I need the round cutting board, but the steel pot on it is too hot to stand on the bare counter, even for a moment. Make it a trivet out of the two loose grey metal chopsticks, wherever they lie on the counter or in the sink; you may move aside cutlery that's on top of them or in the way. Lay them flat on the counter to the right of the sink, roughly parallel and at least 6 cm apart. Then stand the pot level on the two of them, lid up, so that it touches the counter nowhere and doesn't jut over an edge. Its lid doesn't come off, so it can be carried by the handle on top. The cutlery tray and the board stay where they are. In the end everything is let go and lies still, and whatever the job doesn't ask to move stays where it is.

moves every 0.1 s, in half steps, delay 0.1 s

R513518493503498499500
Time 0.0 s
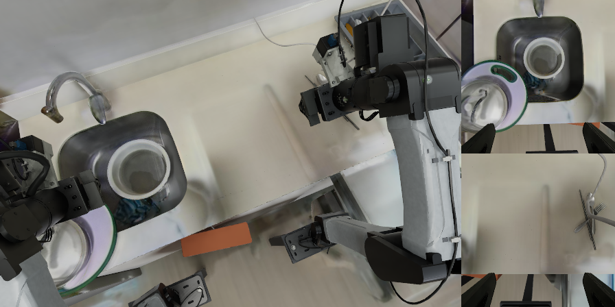C570 R553628323483588544592498539092 L427629271482588543594501535093

R526534489503494497500
R552560476508488496488
R565572468512480495488
R572586466512474495483
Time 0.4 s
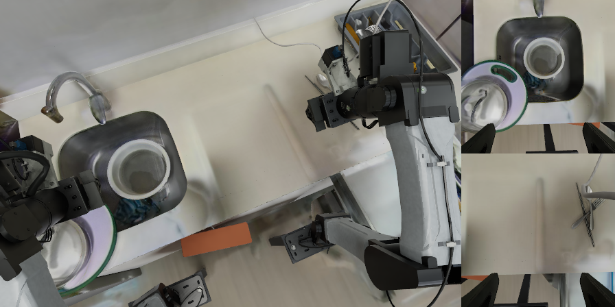C570 R562639321486588545593496537081 L427629271482588543594501535093

R570592476510468495488
R570596499504466495483
R569596515497466495488
R568592536492468498483
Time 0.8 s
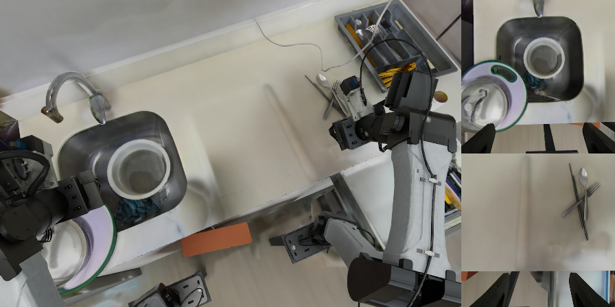C570 R578655320486589544590493543058 L427629271482588543594501535093

R570596550486472498488
R574592557484476497483
R576588560484480497488
R584576566487482496494
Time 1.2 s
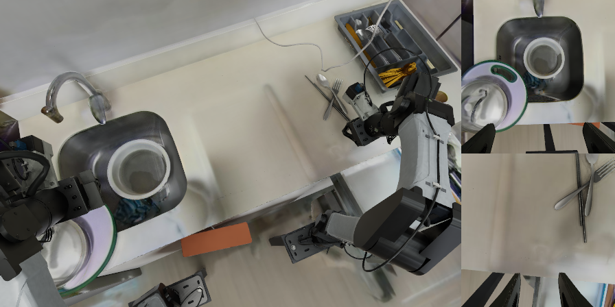C570 R591675327482594530586501551036 L427629271482588543594501535093

R593568571490484493500
R592570567491486489500
R586576561491486489500
R557566545495488490500
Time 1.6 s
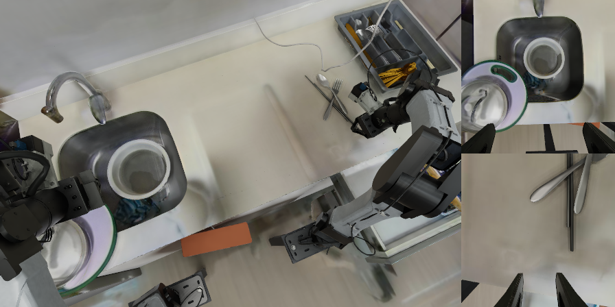C570 R603687336481596521584504554036 L427629271482588543594501535093

R533554534501492492500
R516524522502494494500
R508506513503496497500
R506500508
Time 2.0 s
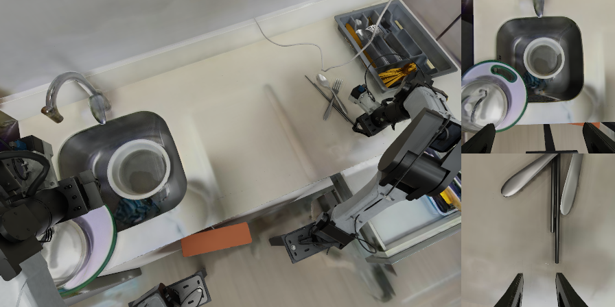C570 R608696340483597518582503557036 L427629271482588543594501535093

R505498510
R503498509
R503498509
R504498508
R504498508
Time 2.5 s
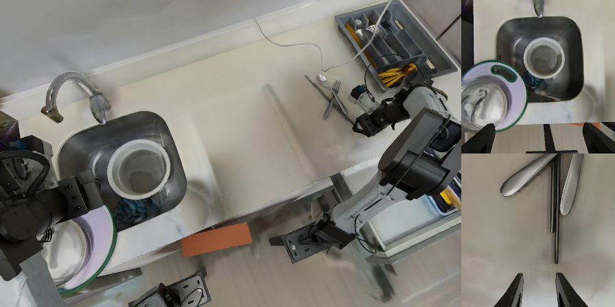C570 R608696340484597519582503557036 L427629271482588543594501535093

R504498508
R503496505
hold
hold
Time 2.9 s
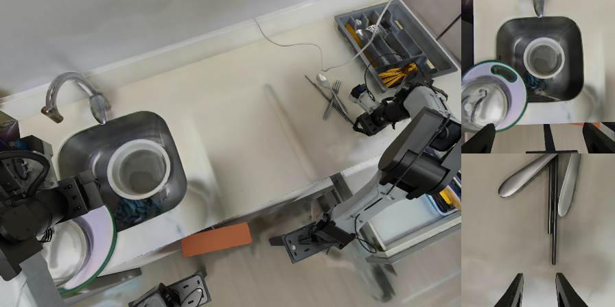C570 R609696341484597519582502558036 L427629271482588543594501535093

hold
R504508508
R508518513
R511530518
R511538518
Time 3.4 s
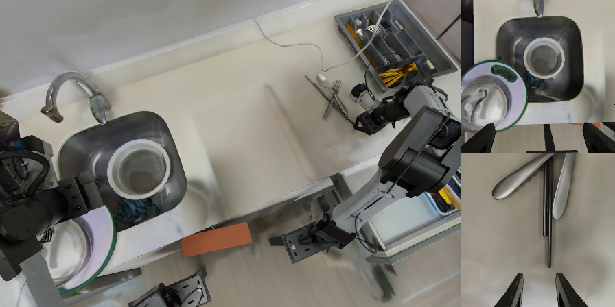C570 R610698343484597520582501558036 L427629271482588543594501535093

R508532515497498501500
R505526510
R504518508
R503512505
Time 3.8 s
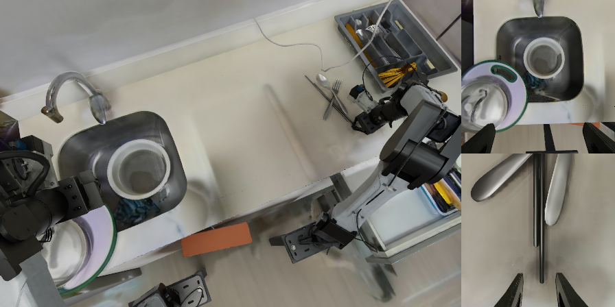C570 R611703345484597519581502558036 L427629271482588543594501535093

R501510503
R502510501
R502510501
R500512500
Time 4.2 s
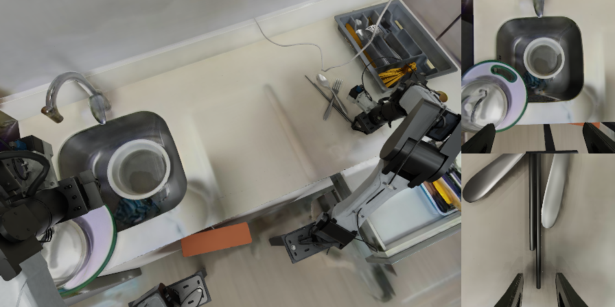C570 R612705346484597519581502559036 L427629271482588543594501535093

R498512499
R499512497
R497512495
R497514495
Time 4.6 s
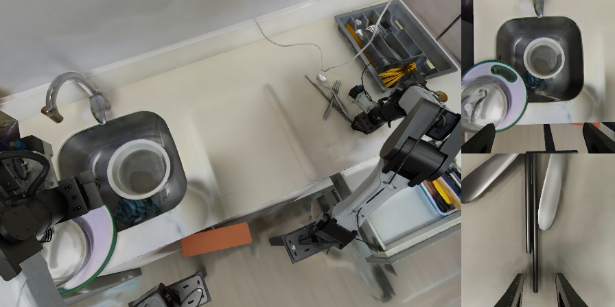C570 R612705347484597520581501559036 L427629271482588543594501535093

R496512492497500501464
R496512492497500501464
R495510490497500501488
R493510489
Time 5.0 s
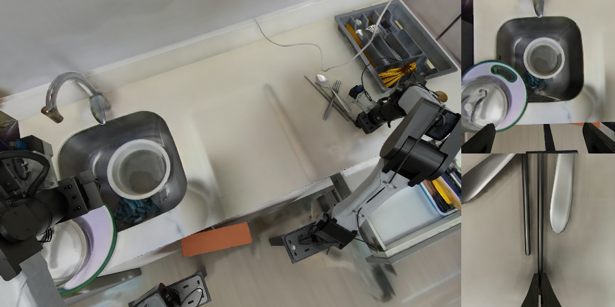C570 R612706347485597521581500559004 L427629271482588543594501535093

R493512489
R493512487
R493510487
R493510487
R493510489
R493510489
R493510489
R493510487
R493510487
R493510487
R504504480494500500496
R517498474492500499496
R529498455490500499496
R546498441490502497496
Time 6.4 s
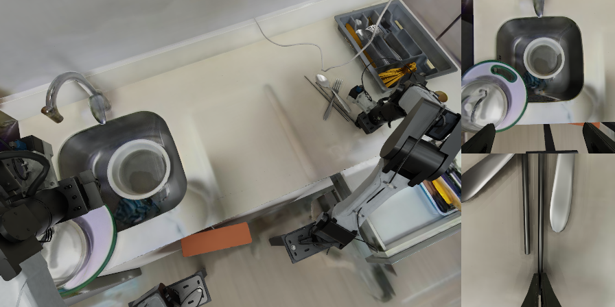C570 R613706346484597520581501559004 L427629271482588543594501535093

R553496431494500494496
R553496425494498494496
R551494418494498494496
R553492418492498493496
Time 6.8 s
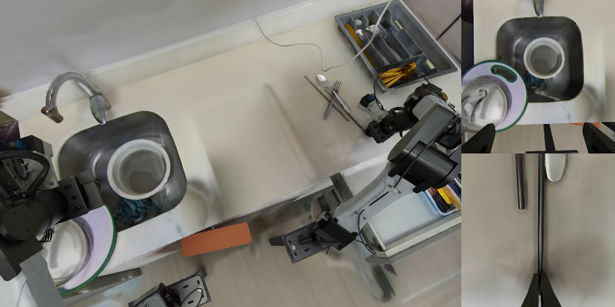C570 R622706336484597520582502558004 L427629271482588543594501535093

R549482419492496493496
R545472424494496492496
R530452438496496492496
R519434454500496494496
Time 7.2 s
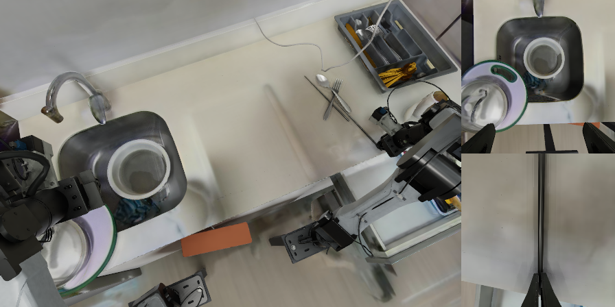C570 R628705324484598515582505557004 L427629271482588543594501535093

R508428473506494494496
R506428489511496493496
R506444500511498493496
R505458504509498492496
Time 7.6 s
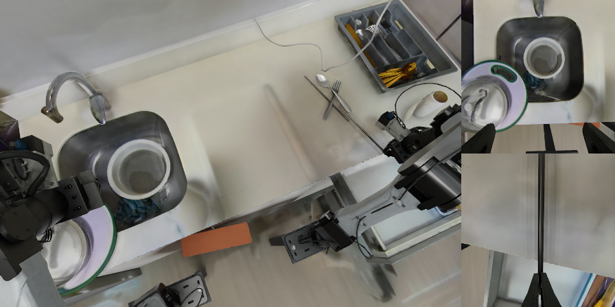C570 R628699319484598514581505558004 L427629271482588543594501535093

R505466506508500494496
R505468506508500494496
R505468506508500496496
R505468506508500496496
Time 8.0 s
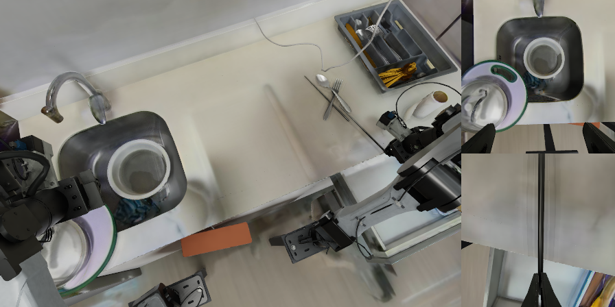C570 R628698319484598514581504559004 L427629271482588543594501535093

R505472506508500496496
R504480508505500497496
R502490507
R501496504
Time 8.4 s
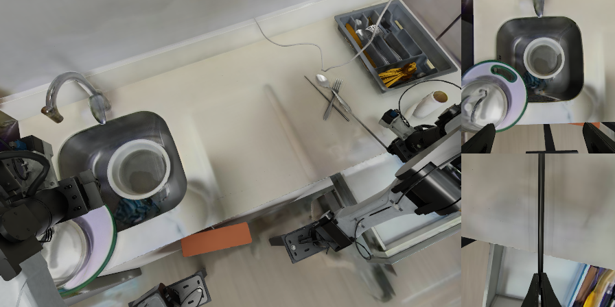C570 R628695319486598516581502559004 L427629271482588543594501535093

R504496508
R503496505
R503498503
hold
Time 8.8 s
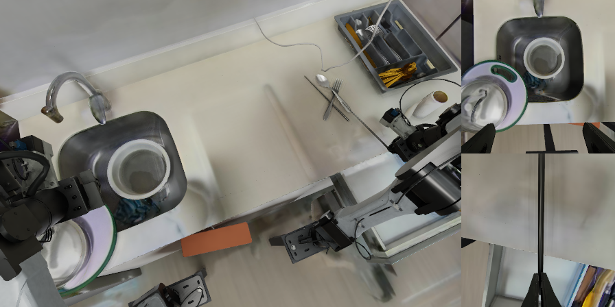C570 R629694320486598517581501559004 L427629271482588543594501535093

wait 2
R475496494503500503496
R449490488508502507496
R402490473508502507496
R368494466506504506496
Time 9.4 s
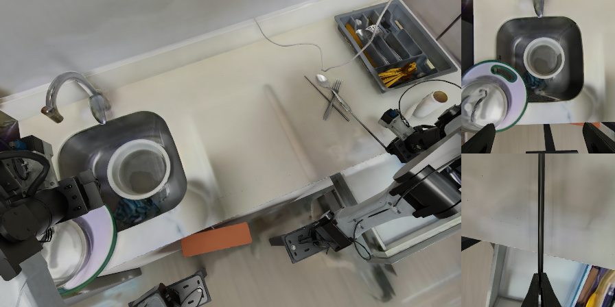C570 R625693318485597519581501559004 L427629271482588543594501535093

R341504464501504504496
R338516463495508503496
R339520459491512501496
R342522454489516501496
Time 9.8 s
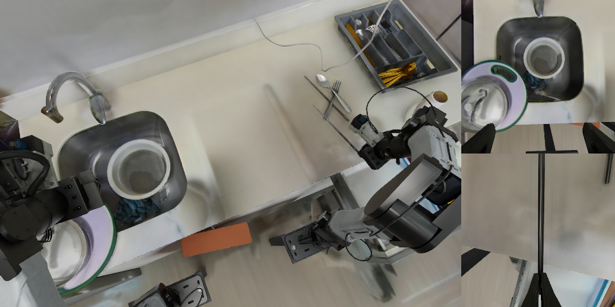C570 R596691313484596521578499562004 L427629271482588543594501535093

R349520452492518499496
R354518452492522499496
R358518451491524501496
R363520450492528499496
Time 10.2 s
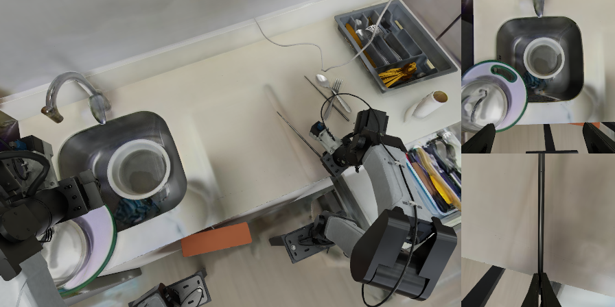C570 R568691308483596521576499565004 L427629271482588543594501535093

R365526449490530497496
R371532451489534494496
R383544459488536492496
R397556467488538490496
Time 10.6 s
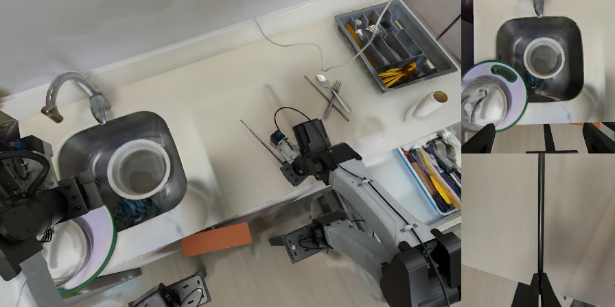C570 R540692300480596519575503566004 L427629271482588543594501535093

R439566487491536489496
R470562507497532491496
R496552518501526490496
R507548511499516489496
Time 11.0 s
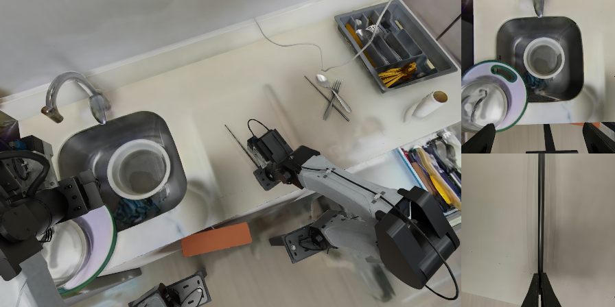C570 R529700300483597517582504557004 L427629271482588543594501535093

R514536502499510489496
R516528497499506489496
R519522493499506489534
R518522495501506490534
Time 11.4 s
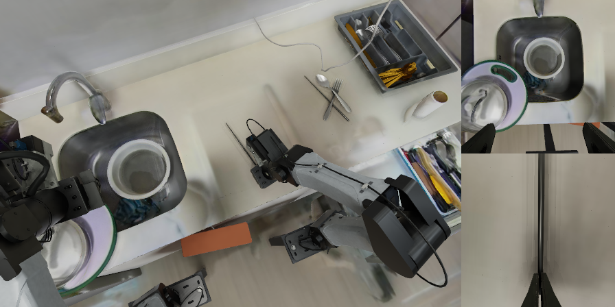C570 R529702301484597517583504555016 L427629271482588543594501535093

R518522495501504490521
R519522493499504489500
R518520491499504489500
R512512495500502494500
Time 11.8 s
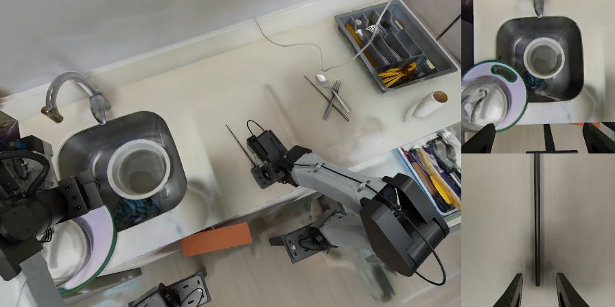C570 R530704301487598517584502554037 L427629271482588543594501535093

R508480496
R504452499
R499412504
R485380520510500509500
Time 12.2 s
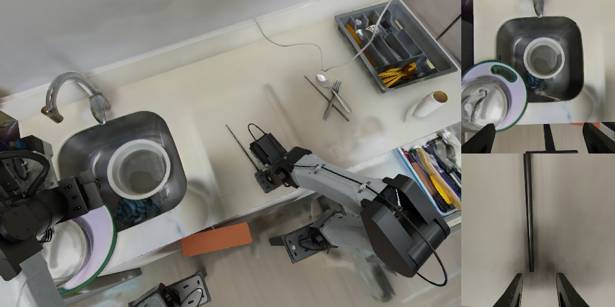C570 R534702296494599512584499554037 L427629271482588543594501535093

R508394547513500512500
R539426563513498512500
R581462576508494509500
R598476581506486508500
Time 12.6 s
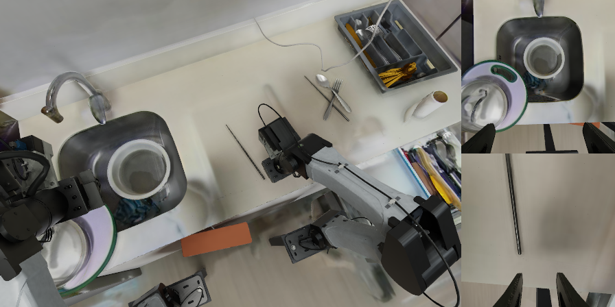C570 R542691305493598516588499547037 L427629271482588543594501535093

R606480588508478509495
R603482591506472508495
R604484596508470509500
R605484600510470509500
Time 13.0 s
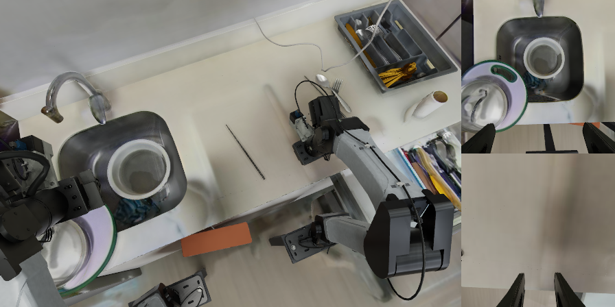C570 R564691318492599515589500546033 L427629271482588543594501535093

R606486601512472510500
R608486603512472508500
R610486602512474508500
R613484601512476508500
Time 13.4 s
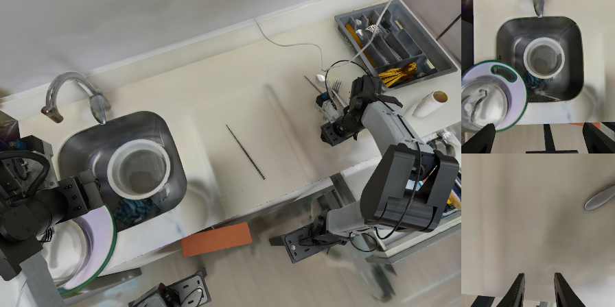C570 R585692333490598516586501550033 L427629271482588543594501535093

R604490594512478508500
R597496590512480508500
R557514566510484507500
R525528548510486507500
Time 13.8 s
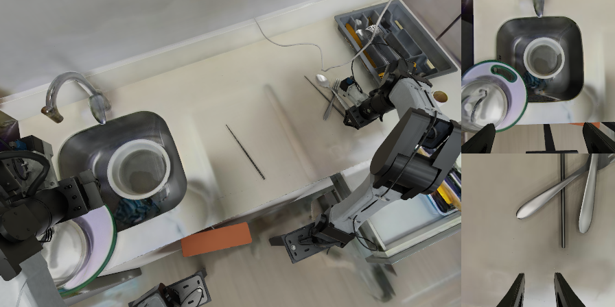C570 R603694346488598516584501554033 L427629271482588543594501535093

R502518528508490507500
R497500522508492507500
R496488518508494507500
R496486520508494507500
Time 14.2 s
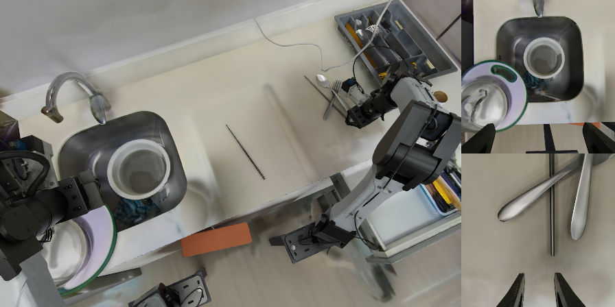C570 R604698347487598516583502556033 L427629271482588543594501535093

R496486520508494507500
R496486518508494507500
R496490513506496506500
R496496507
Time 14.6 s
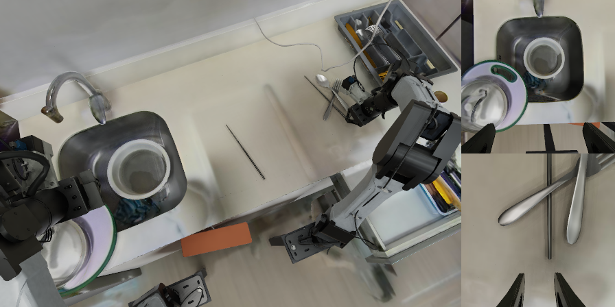C570 R603696349485597519582501558033 L427629271482588543594501535093

hold
hold
hold
hold
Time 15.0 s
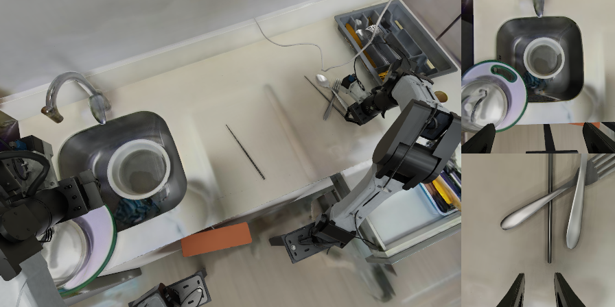C570 R603696350484597520581502559033 L427629271482588543594501535093

hold
R504510501501500498493
R506518502501500498493
R505530504
R506540502498498499500
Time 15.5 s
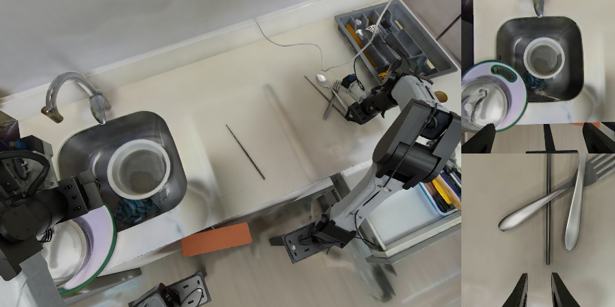C570 R603697351484597521581501559026 L427629271482588543594501535093

R503540499
R502536494
R502528494
R501524492
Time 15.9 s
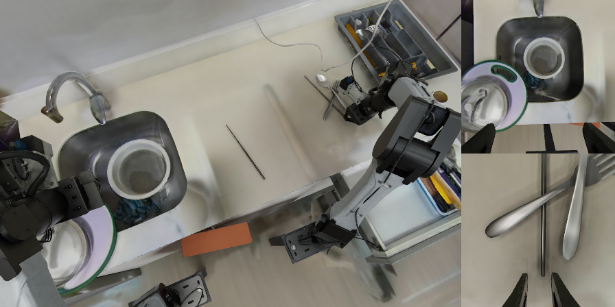C570 R604701352484597521580501559026 L427629271482588543594501535093

R499524489
R499522489
R499522489
R498522487
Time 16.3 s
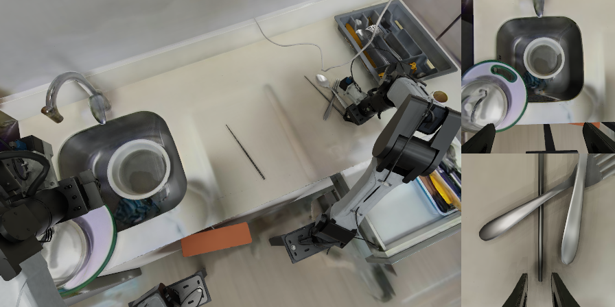C570 R604703353484596521580500560026 L427629271482588543594501535093

R498524487
R498524487
R497524484
R495524482493500502500
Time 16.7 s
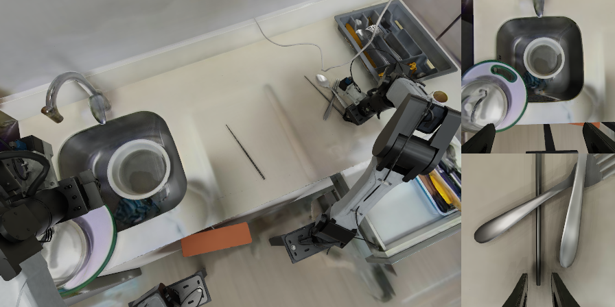C570 R604704354484596521580500560026 L427629271482588543594501535093

R495522482493500502473
R495520484496500501473
R497516484496502501493
R497516484
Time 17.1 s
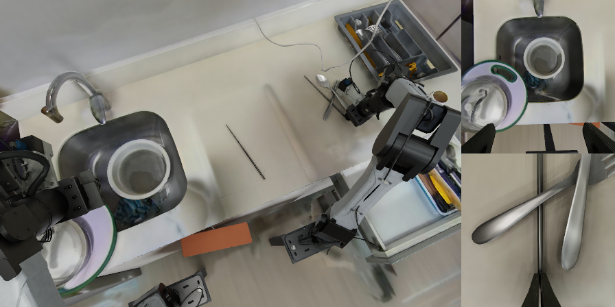C570 R604705354484596521580500560004 L427629271482588543594501535093

R495514482
R495514482
R495514482
R495514482
